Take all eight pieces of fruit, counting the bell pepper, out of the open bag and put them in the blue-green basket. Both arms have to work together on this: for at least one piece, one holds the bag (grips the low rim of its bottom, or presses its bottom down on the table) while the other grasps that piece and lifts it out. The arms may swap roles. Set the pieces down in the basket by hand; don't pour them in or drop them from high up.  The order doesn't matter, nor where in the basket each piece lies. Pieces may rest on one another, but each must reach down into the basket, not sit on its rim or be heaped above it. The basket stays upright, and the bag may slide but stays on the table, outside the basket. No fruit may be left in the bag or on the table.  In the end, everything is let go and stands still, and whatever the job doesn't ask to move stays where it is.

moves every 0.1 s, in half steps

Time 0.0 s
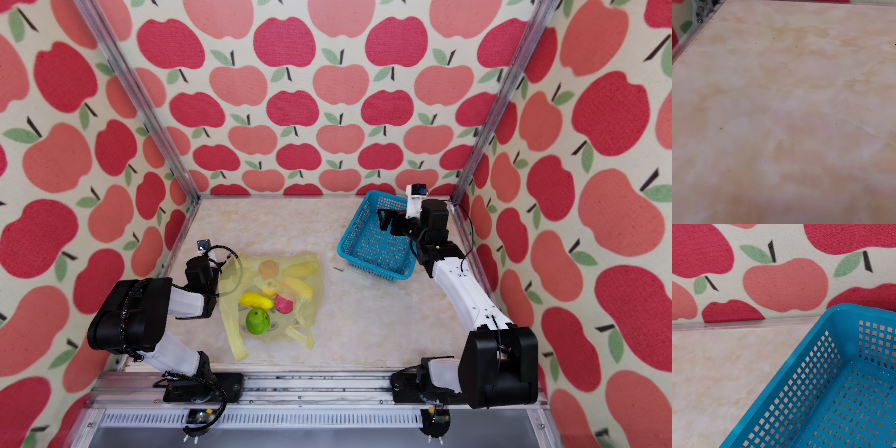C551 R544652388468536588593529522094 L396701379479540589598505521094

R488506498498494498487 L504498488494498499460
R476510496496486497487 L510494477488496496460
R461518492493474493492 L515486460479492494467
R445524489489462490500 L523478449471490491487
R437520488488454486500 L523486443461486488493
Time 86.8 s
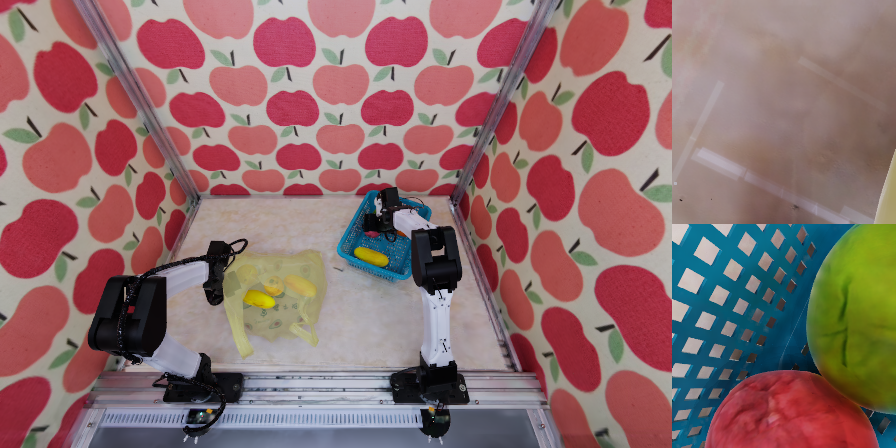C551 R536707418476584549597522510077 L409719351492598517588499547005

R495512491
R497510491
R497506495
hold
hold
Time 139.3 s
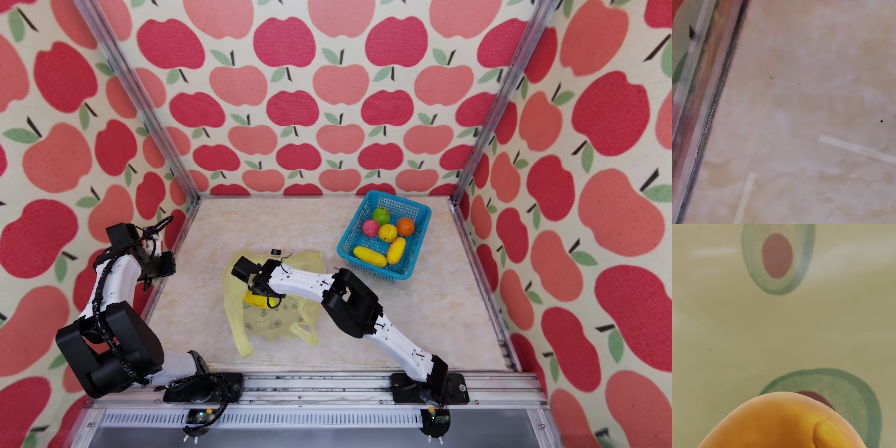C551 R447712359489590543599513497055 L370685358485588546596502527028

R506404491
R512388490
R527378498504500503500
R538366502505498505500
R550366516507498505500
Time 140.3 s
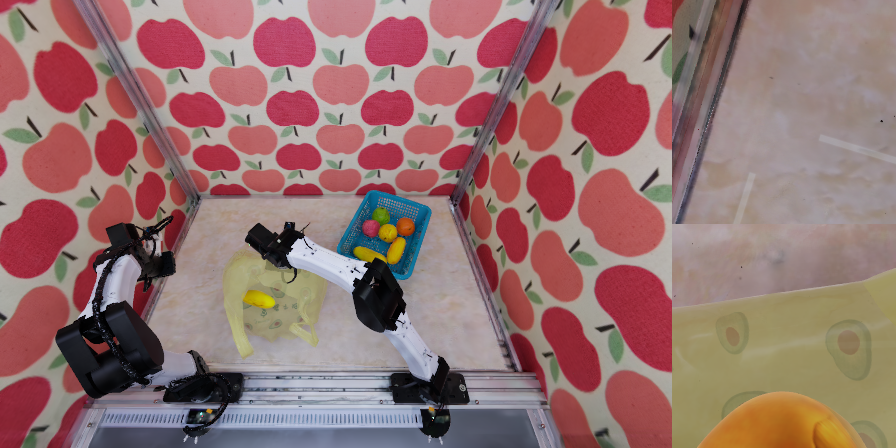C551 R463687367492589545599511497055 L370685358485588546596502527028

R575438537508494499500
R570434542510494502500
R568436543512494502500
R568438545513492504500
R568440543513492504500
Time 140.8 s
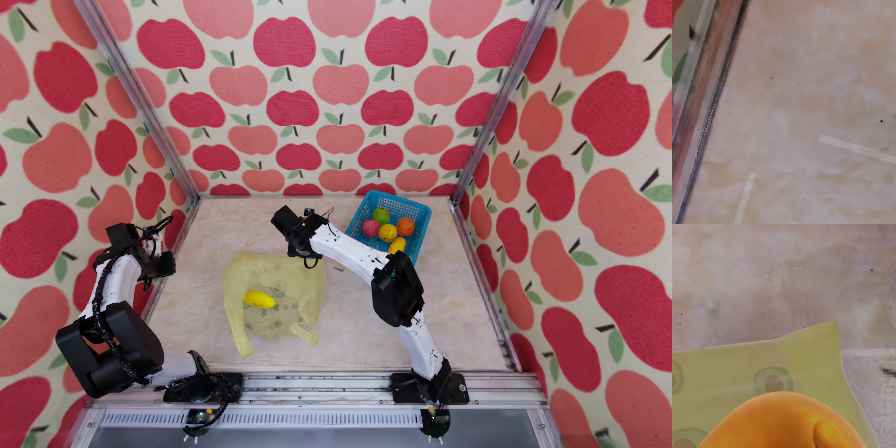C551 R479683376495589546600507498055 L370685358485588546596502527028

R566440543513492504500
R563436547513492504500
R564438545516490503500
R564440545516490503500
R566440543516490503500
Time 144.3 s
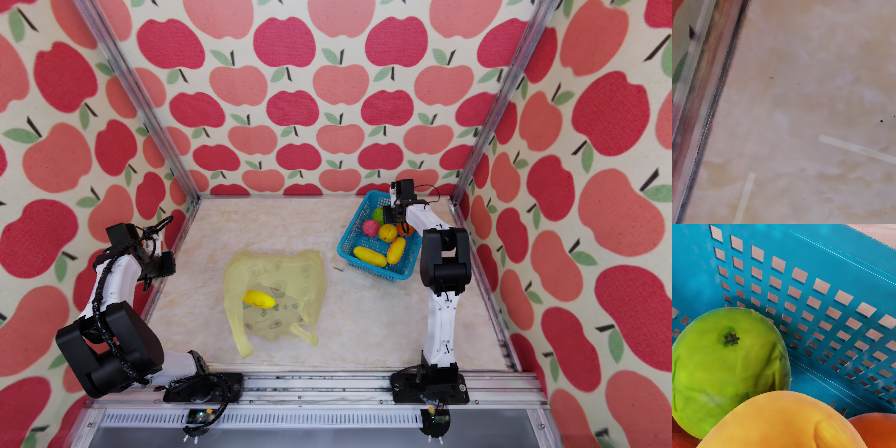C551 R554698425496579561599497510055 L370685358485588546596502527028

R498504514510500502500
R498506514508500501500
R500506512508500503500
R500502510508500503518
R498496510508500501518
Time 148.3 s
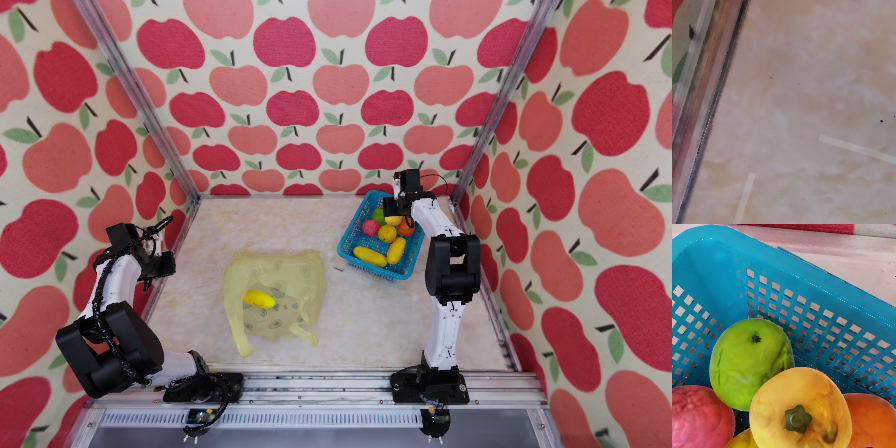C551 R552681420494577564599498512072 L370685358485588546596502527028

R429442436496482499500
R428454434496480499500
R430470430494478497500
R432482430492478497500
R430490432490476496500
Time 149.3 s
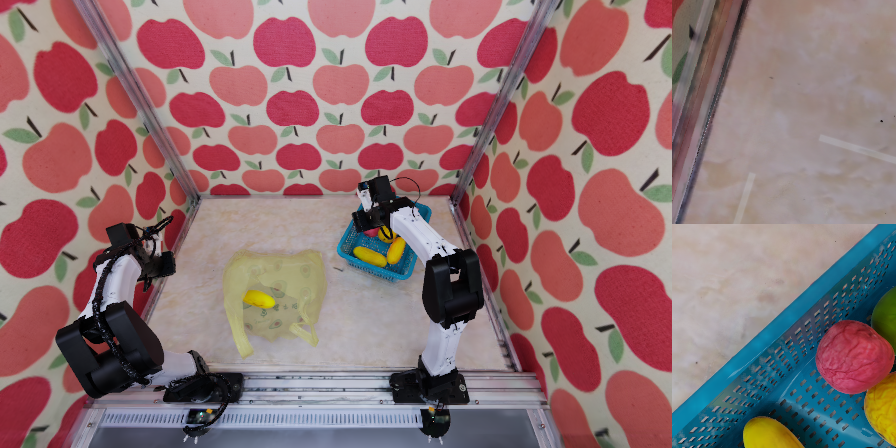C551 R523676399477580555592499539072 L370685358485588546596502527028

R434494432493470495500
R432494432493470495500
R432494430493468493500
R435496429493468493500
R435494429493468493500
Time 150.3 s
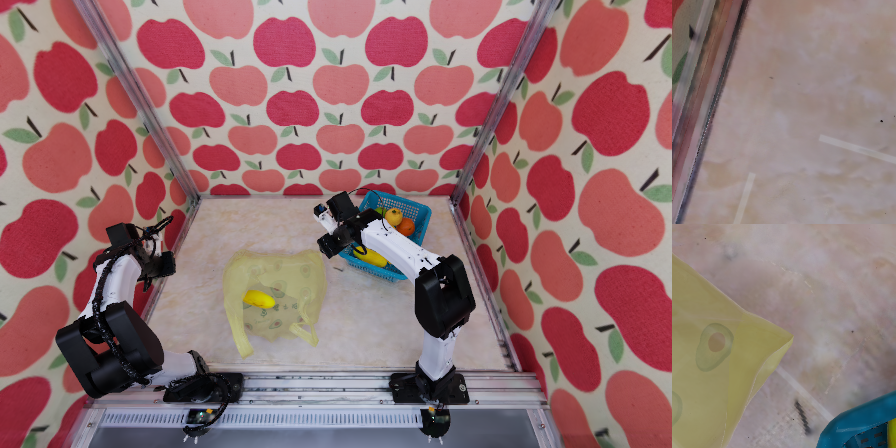C551 R493678377464585538571499571072 L370685358485588546596502527028

R435490437495470493500
R435488441497470493500
R432492442497470493500
R433502440493470491500
R433510438492470489500
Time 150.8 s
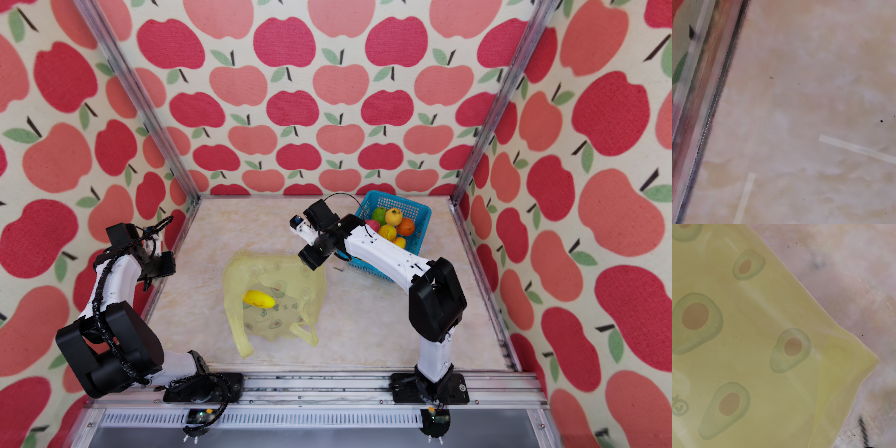C551 R478676366459586530557499582072 L370685358485588546596502527028

R435510441494472489500
R437508439494474489500
R437506441496474489500
R436508443496476489500
R438512443496478489500
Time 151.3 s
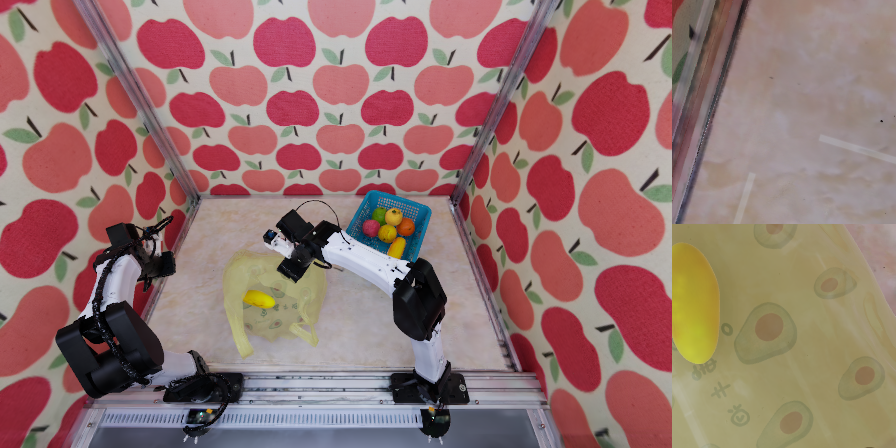C551 R463678355457588521543499590072 L370685358485588546596502527028

R440518446496480489500
R442522448496480487500
R445526454498484489500
R454526462498486489500
R472522475500492490500
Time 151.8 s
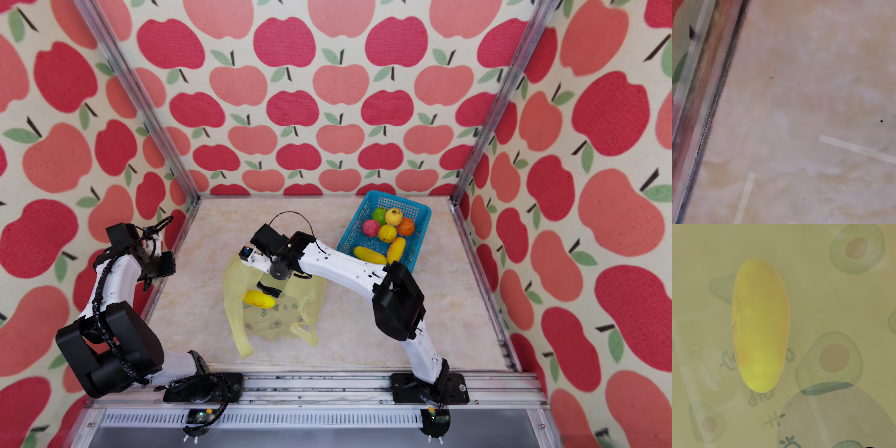C551 R450682346457589515532500595072 L370685358485588546596502527028

R478520484499494492500
R484520489501496492500
R482522489501498492500
R487516492501498492500
R487514494
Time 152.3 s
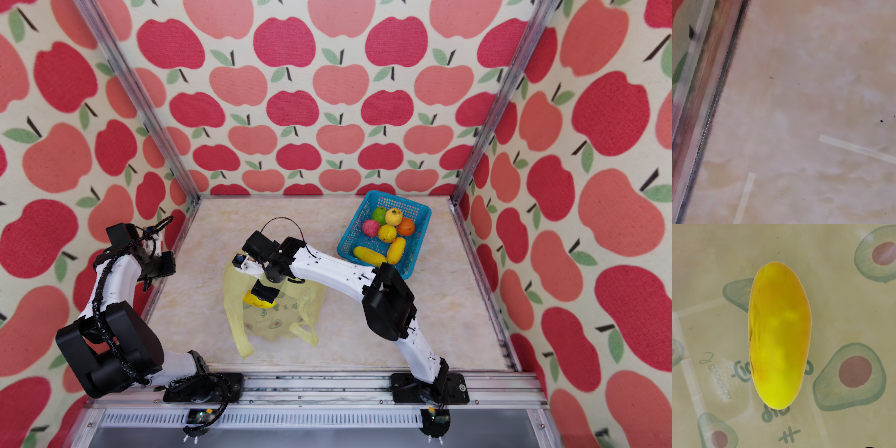C551 R446686343458590513529500596072 L370685358485588546596502527028

R490512498
R488514498
R486514498
R486516500
R486514500
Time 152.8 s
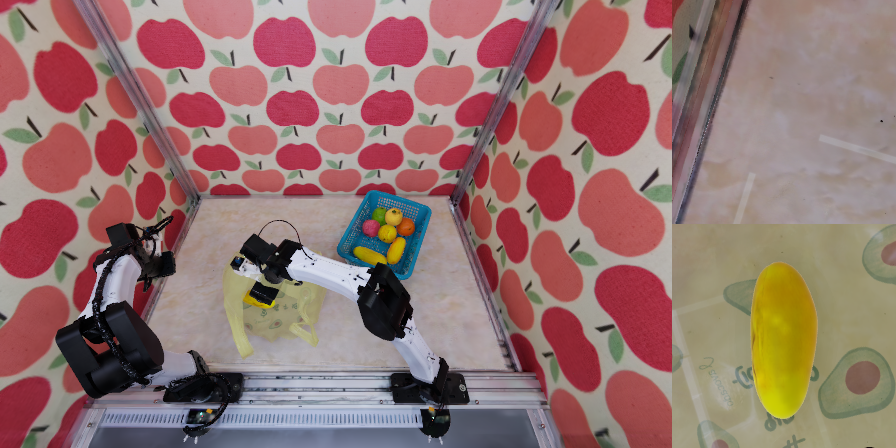C551 R445688343459590513529500596072 L370685358485588546596502527028

R489510502
R492506501
R494504501
R494502499
R496504499
R496504499
R496504499
R496504499
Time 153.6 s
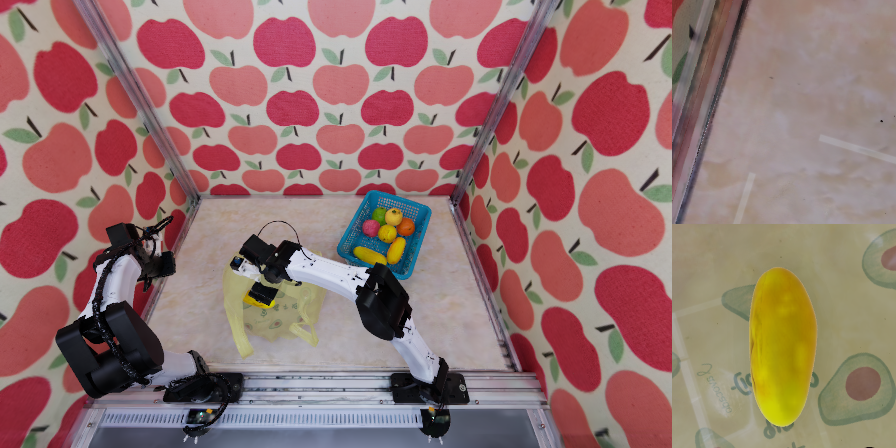C551 R444689343459590513529499596072 L370685358485588546596502527028

R496504499
R498504498
hold
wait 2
R496512499
R490522500
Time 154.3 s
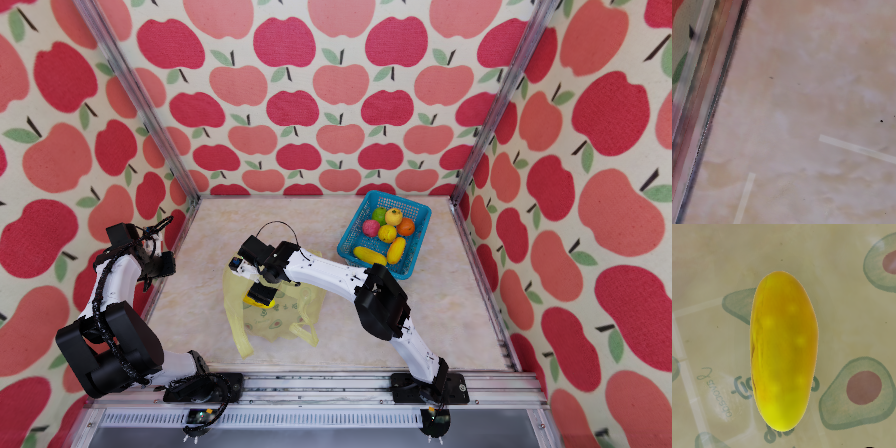C551 R443690343459590514529499596072 L370685358485588546596502527028

R484542501
R477552504
R470562507
R468566511502498502500
R467566513
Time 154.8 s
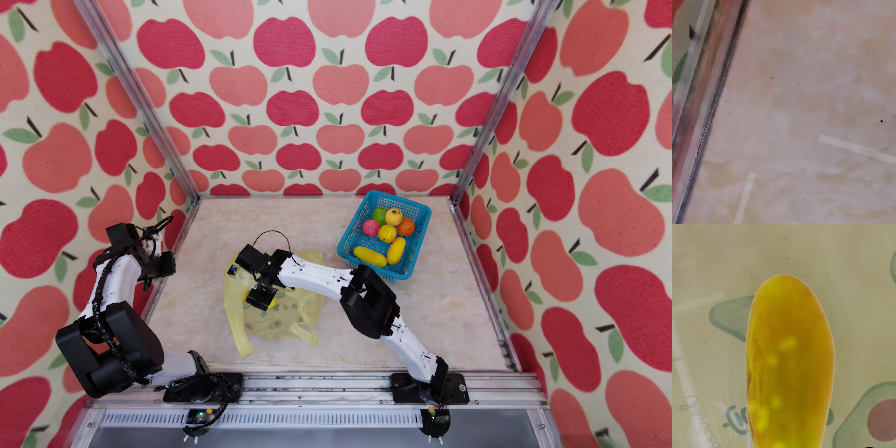C551 R440700344461591513529499596072 L370685358485588546596502527028

R470560511
R476540508
R479530507
R479522507
R478520509
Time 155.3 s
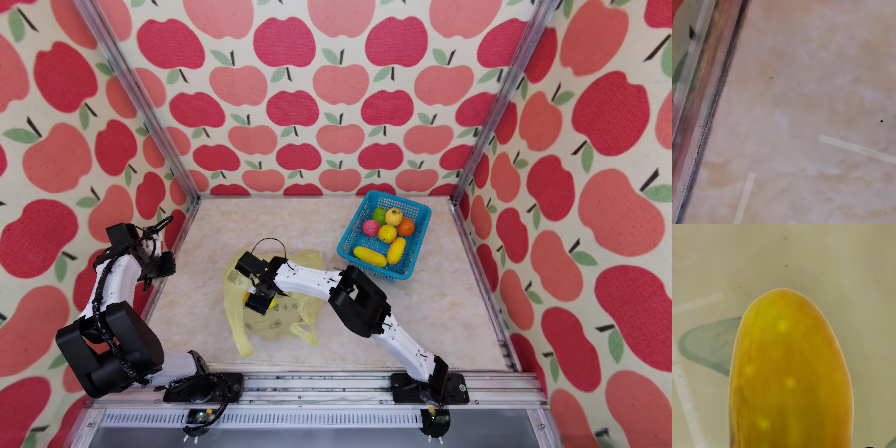C551 R436710345461591513528499596072 L370685358485588546596502527028

R481520507
R485518506
R487516504
R489512504
R487512504
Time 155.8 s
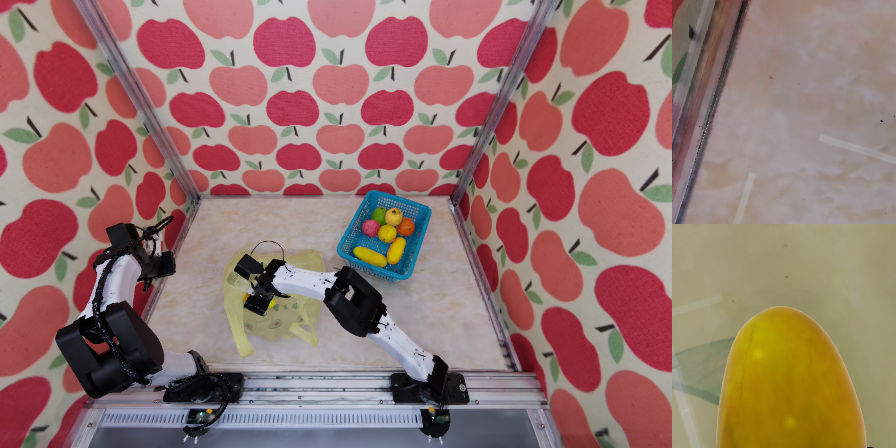C551 R434714346460591513528499596072 L370685358485588546596502527028

R487514504
R489510502
R494508501500500500495
R496502501500500500495
R495500503500500500493
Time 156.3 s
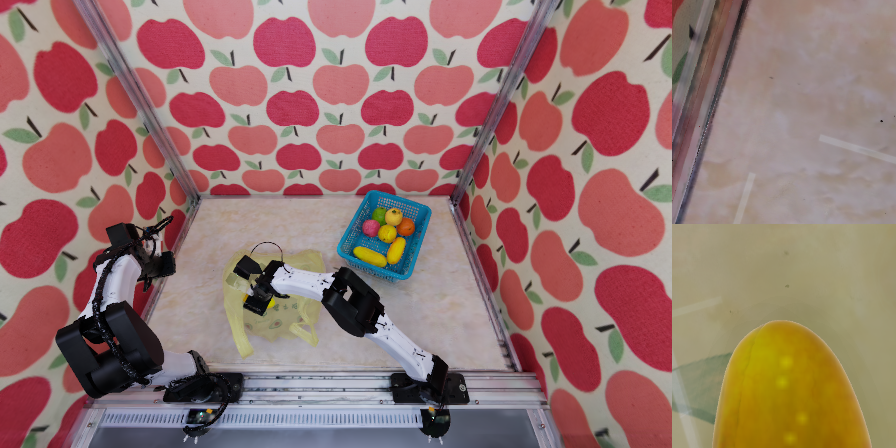C551 R432715346460591513528499596067 L370685358485588546596502527028

R498502502500500500493
R500504500500500500493
R502506500500500498493
R502506500500500498493
R502506500500500498493
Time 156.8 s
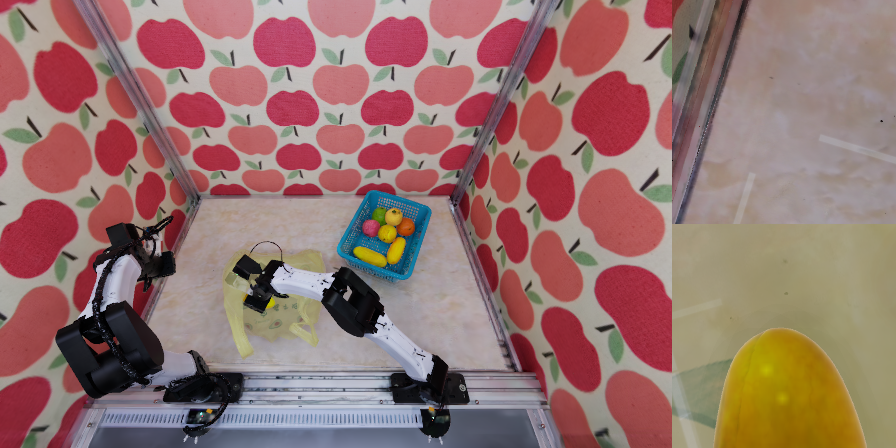C551 R432715346459590513528499596055 L370685358485588546596502527028

R502506500500500498493
R502506498500500498493
R502506498498500498493
R502504498498500500493
R502504498498500500493
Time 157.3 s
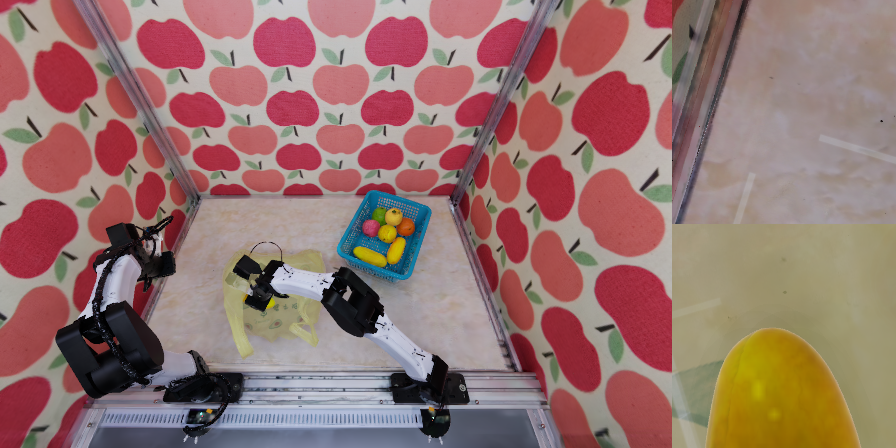C551 R432715346460590513528499596044 L370685358485588546596502527028

R502504498500500500493
R502504500500500500493
R502504500500500500493
R502504498500500498493
R502504498500500498495
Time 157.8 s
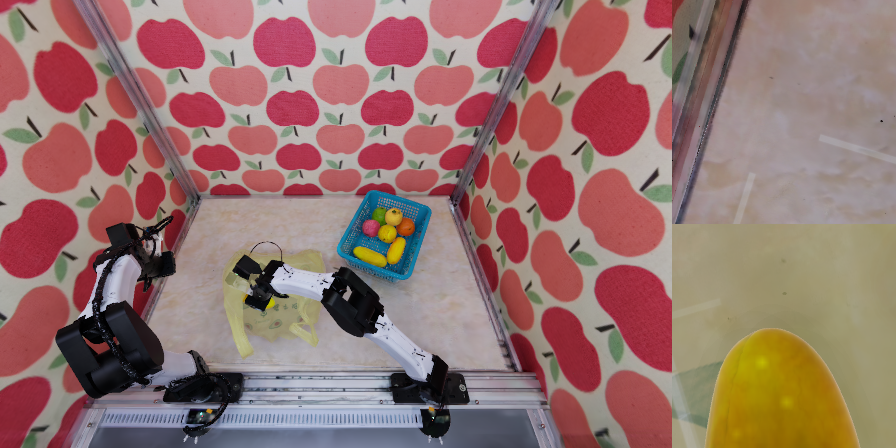C551 R432715346459590513528498596038 L370685358485588546596502527028

R502504498498500498495
R502504498498500500506
R502504498
R502504498
R504504499
R504504499
R502504498
R502504498
R504504499
R504504499
R504504499
R504490499
R506476499
R511454498
R513430496
R517404497
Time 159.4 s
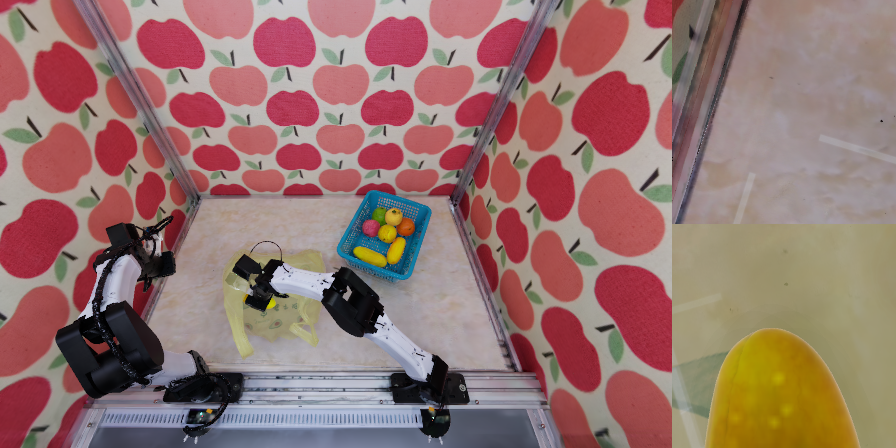C551 R433714346462592512528499596038 L370685358485588546596502527028

R520378499
R525360506503502507500
R533352509505502507500
R544362513503502507500
R557376522503502507500
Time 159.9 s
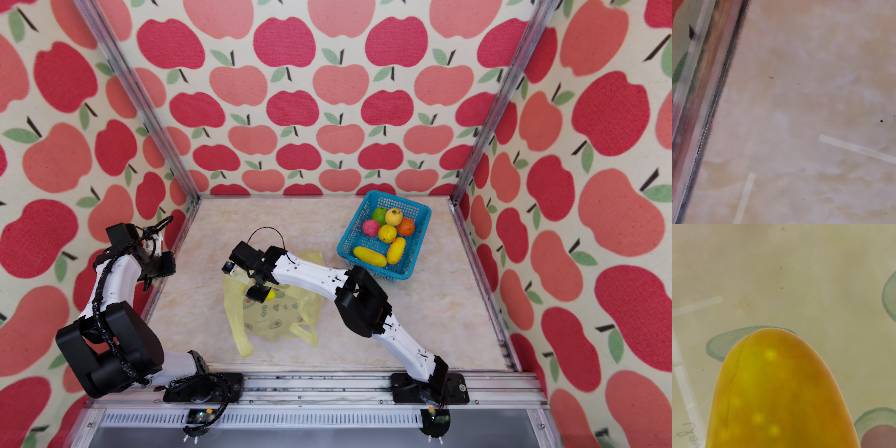C551 R436697346460591513529499596038 L370685358485588546596502527028

R570392530
R576400531
R583416528499498504500
R587432526
R589446525500496502500
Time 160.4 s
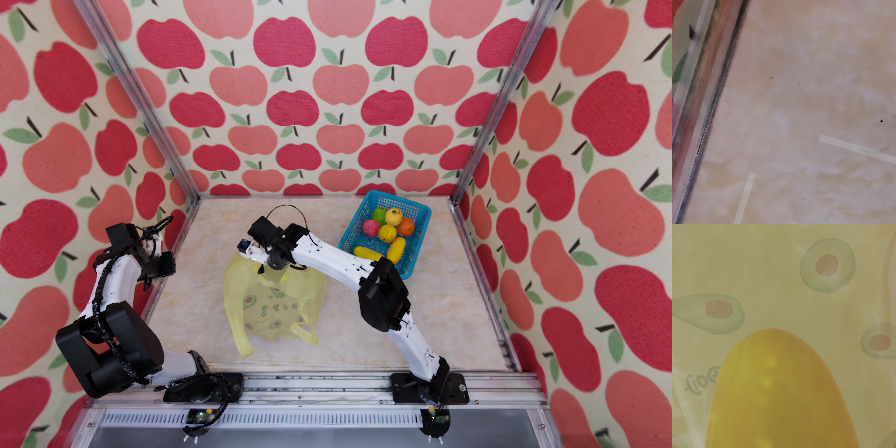C551 R449684355459590516533498594038 L370685358485588546596502527028

R587452526499496504500
R587458528499496504500
R584458532501496506500
R584460532503496509500
R582462530503494509500
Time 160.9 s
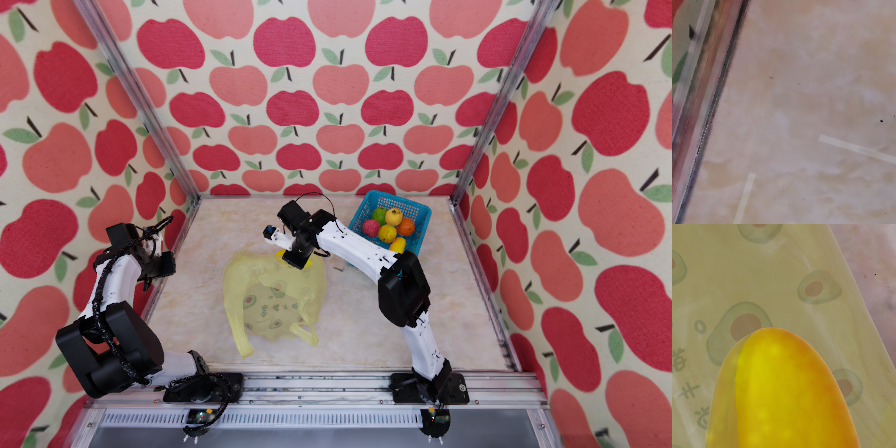C551 R464681364460590517536499593038 L370685358485588546596502527028

R578460531502494511500
R573458534504494511500
R576462533504494511500
R576464529505494509500
R574464528505494509500
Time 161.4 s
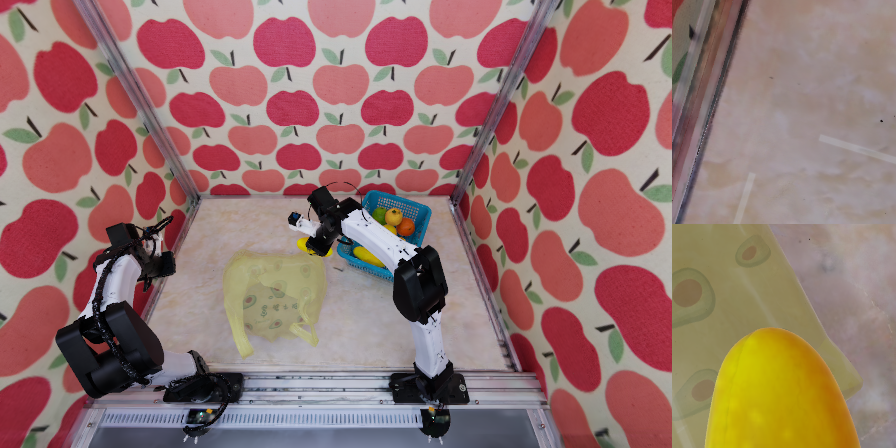C551 R480678374458589518538499592038 L370685358485588546596502527028

R575464526505492509500
R577466525503492509500
R579466523501492508500
R578466521501494508500
R574462520503494509500
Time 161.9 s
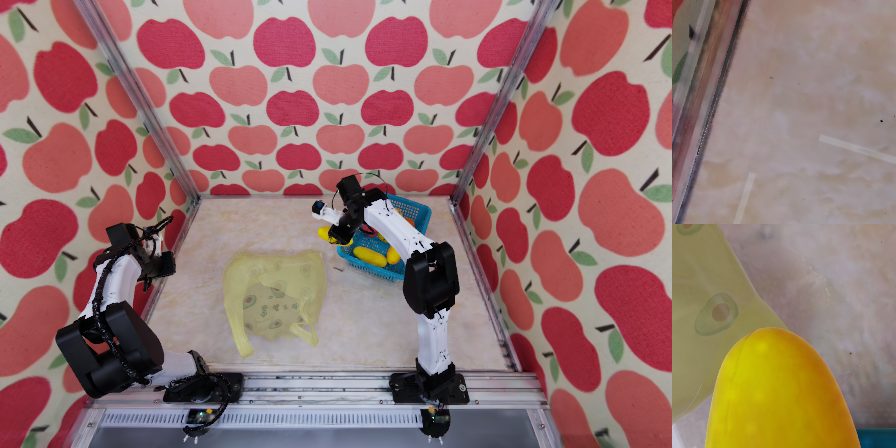C551 R498677384457588520541499591038 L370685358485588546596502527028

R571462524504492511500
R568462527504492511500
R570474530504492511500
R568490529501492508500
R565516527497492508500
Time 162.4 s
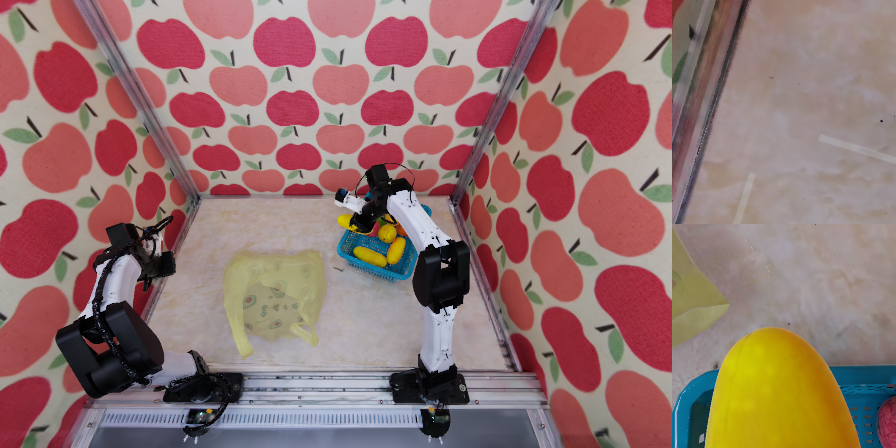C551 R514673393454585525542496590038 L370685358485588546596502527028

R561532524495492507500
R556544519497492508500
R550548518499492508500
R538560516501492508500
R532574513499492508500
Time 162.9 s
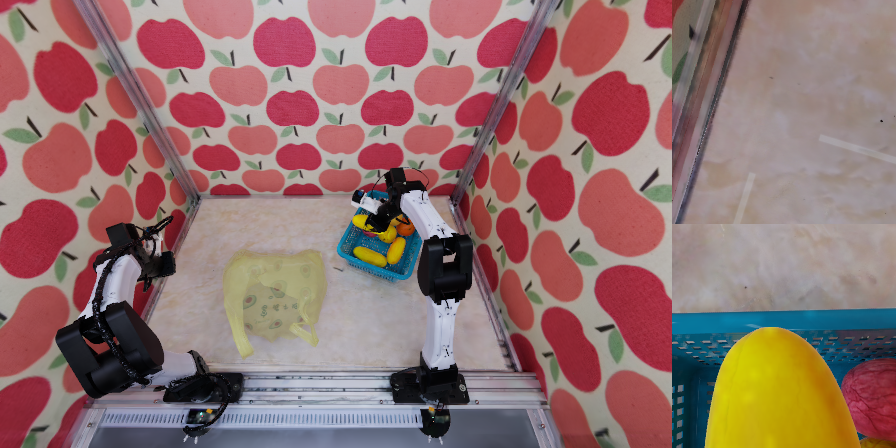C551 R525681399454585525543497590038 L370685358485588546596502527028

R525584510499494508500
R519586509501494508500
R513580506501494506500
R507572505503494507500
R504548503503494507500
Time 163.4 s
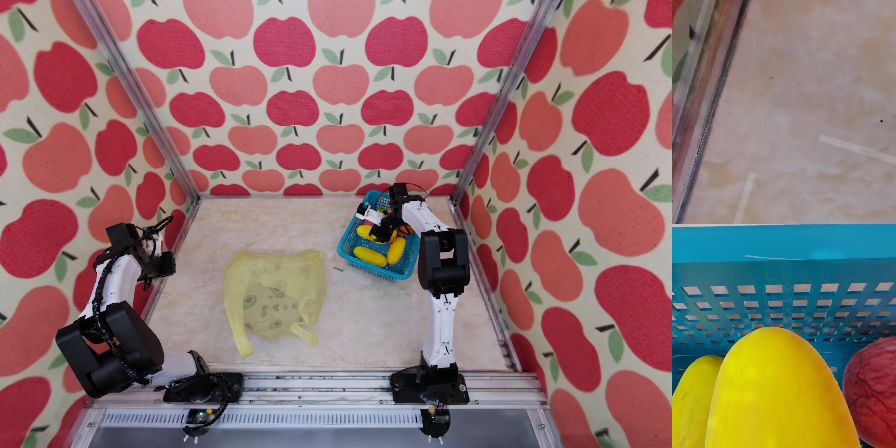C551 R530700401453585523542499591038 L370685358485588546596502527028

R502542500503496509500
R502536498501496508500
R503538496499496508500
R503538492497496506500
R502532490497496506500
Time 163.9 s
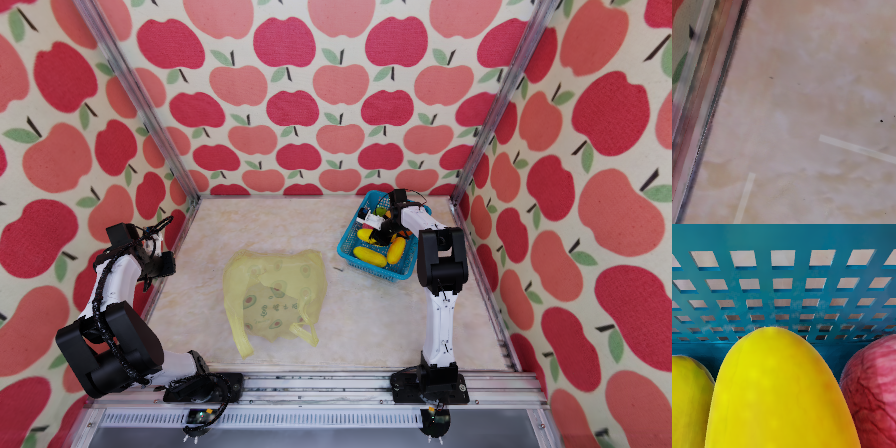C551 R531706403453585525542497591038 L370685358485588546596502527028

R502528488497496506500
R502524488497496506500
R502526488497496508500
R502526486495496507500
R502524486495496507500
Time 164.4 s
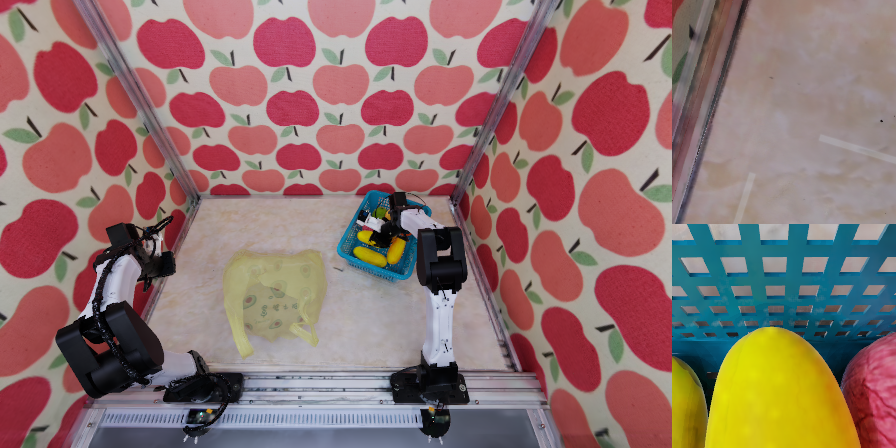C551 R531709404453584525542496591038 L370685358485588546596502527028

R501518484495496505518
R499514484495496505518
R499510484495496505511
R501510484495498505500
R501510484495498505500
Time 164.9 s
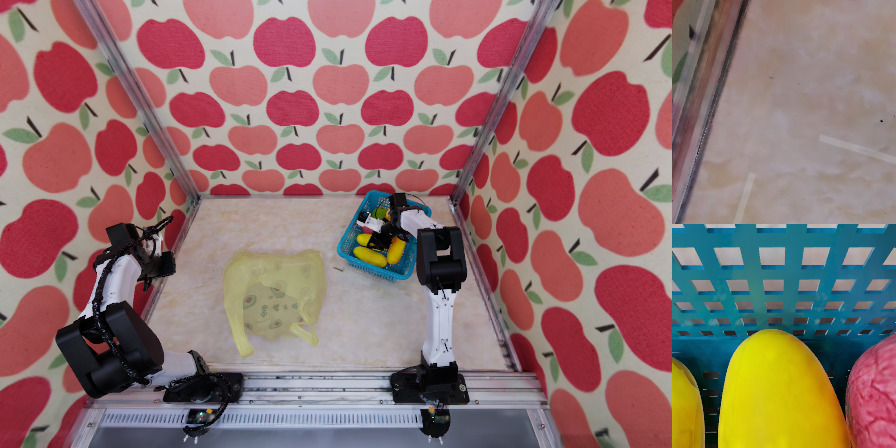C551 R531710404452584525541496591055 L370685358485588546596502527028

R501510484495498505500
R501510484495498505500
R501508484495496505500
R501506484495498505500
R502504488495498503500
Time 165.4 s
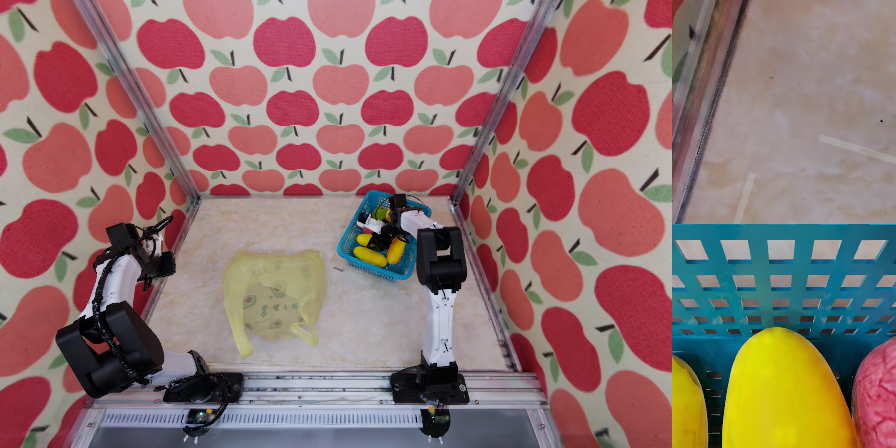C551 R531711403452584525541497591055 L370685358485588546596502527028

R502504488495498503500
R502504488495498503500
R502504488495498503500
R502504488495498503500
R502504488495498503500
R502504488
R500506488
R500506488
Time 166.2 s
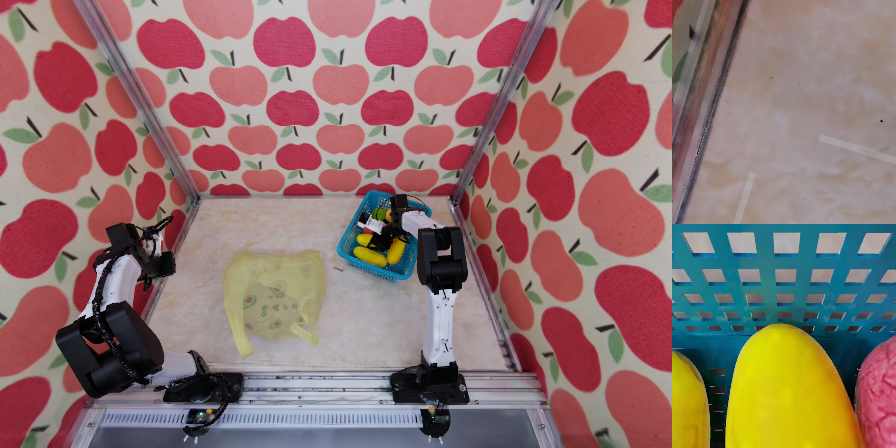C551 R531711403450583524540498591055 L370685358485588546596502527028

R499504492
R501502494
R501502496
R501502496
R499502496
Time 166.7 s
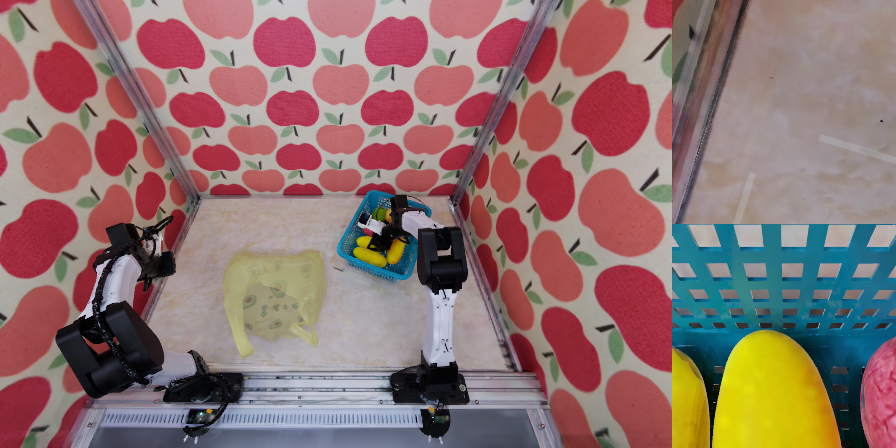C551 R532711402450583524540498591055 L370685358485588546596502527028

R499502496
R499502496
R499502496
R499502496
R501488494
R503476494
R507454495
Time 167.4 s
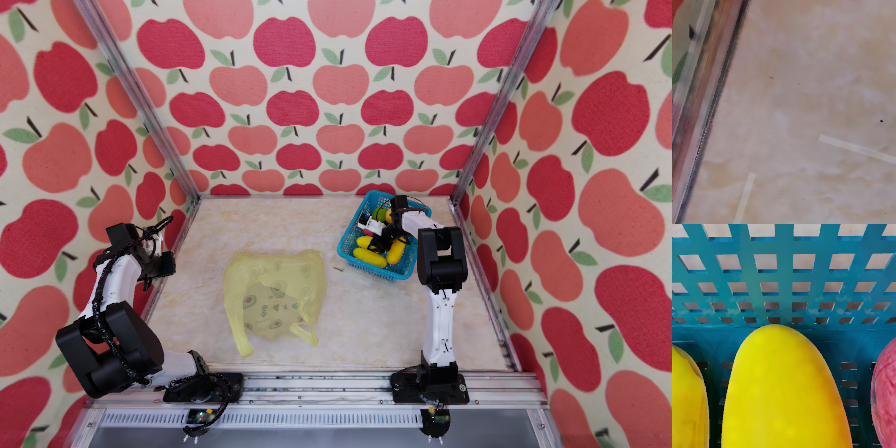C551 R532712401450584521540501591055 L370685358485588546596502527028

R511430498
R513400504506500501500
R513376508510500502500
R511366508512510500500
R508370501512522500500
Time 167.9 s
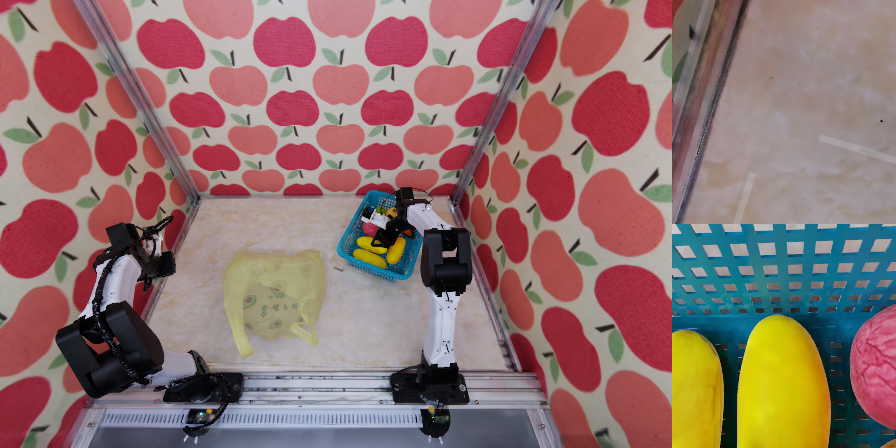C551 R534701400451584521542502591055 L370685358485588546596502527028

R505388497508536499500
R507406497506548499500
R509426495503554496500
R506438501503558494500
R505436507507558495539
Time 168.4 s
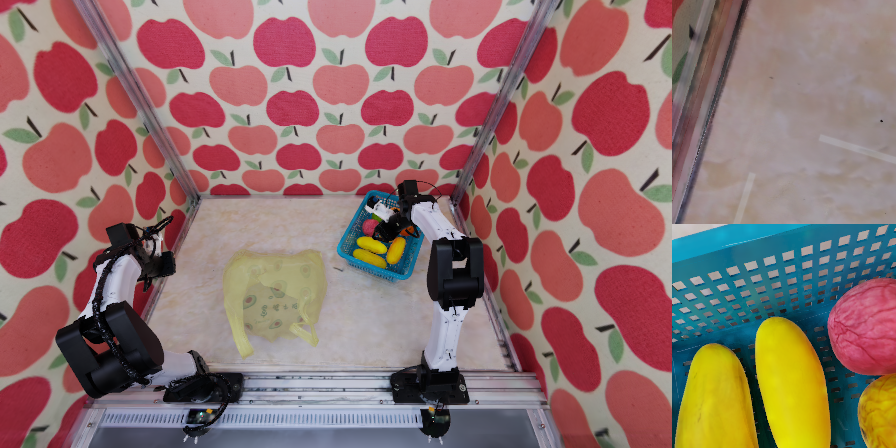C551 R536689397458585531564504576064 L370685358485588546596502527028

R505432509509560495539
R509428510511562496521
R508426511513562494500
R507426507513562494500
R507424505513564494500
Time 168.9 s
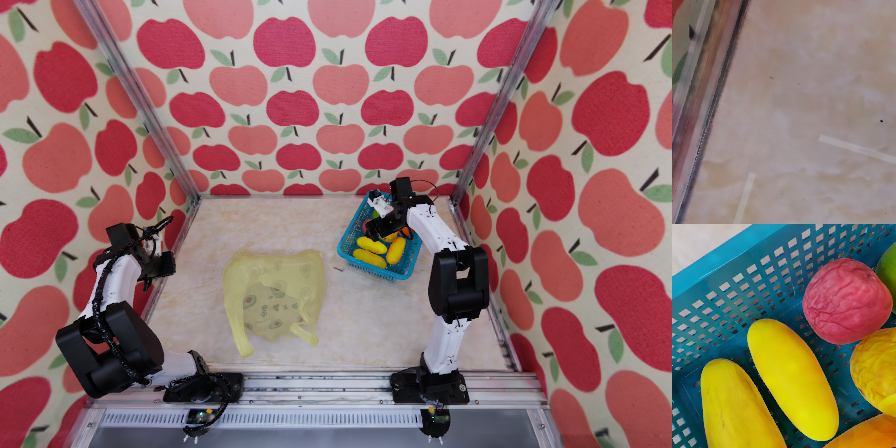C551 R535681396473587541585502552093 L370685358485588546596502527028

R506420501513560496500
R507416495513558496500
R506416491512542498500
R503410492516530499500
R503410496518518499500
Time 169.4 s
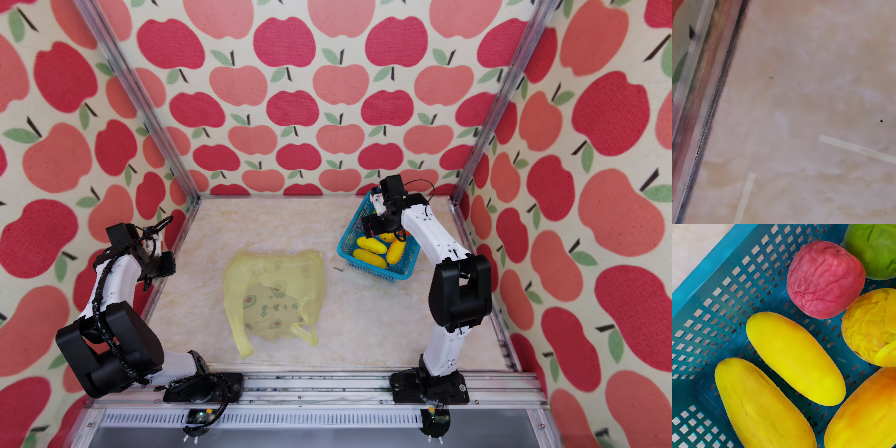C551 R534676392484588544595502531093 L370685358485588546596502527028

R500414500518514499500
R499426504518510499500
R501438508516508499500
R502444511516506499500
R502444514519506497500
